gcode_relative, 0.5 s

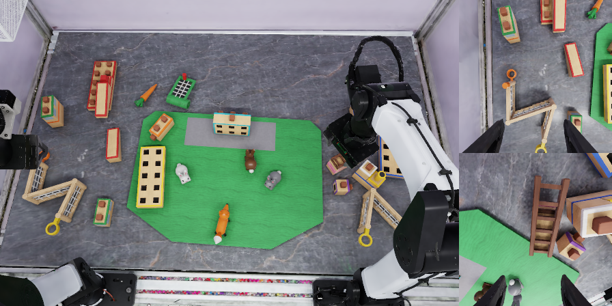R 316 -264 99, 0 7 -100, -82 -57 -4, 56. L 266 416 196, 41 0 -91, 1 -100 0, 63. Camera -1 -28 863, 38 3 -93, 3 -100 -2

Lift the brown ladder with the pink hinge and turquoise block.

T1 G91 G1 X-4.1 Y-0.9 Z-8.9 A-0.1 B0.7 C0.2 S57.4
T2 G91 G1 X0.0 Y0.0 Z0.0 A0.0 B0.0 C0.0 S64.2
